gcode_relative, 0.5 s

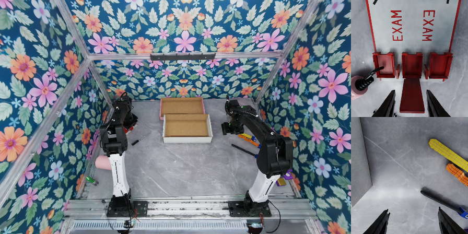R 378 -263 113, 12 -7 -99, 2 -100 7, 69. L 477 368 41, 6 9 -99, 79 -61 0, 42. Camera -107 50 910, 61 1 -79, 0 -100 -2

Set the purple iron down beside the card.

T1 G91 G1 X-41.0 Y-62.9 Z-3.0 A0.3 B2.3 C0.4 S69.6
T2 G91 G1 X-0.1 Y-0.1 Z-0.5 A0.0 B0.0 C0.0 S42.4
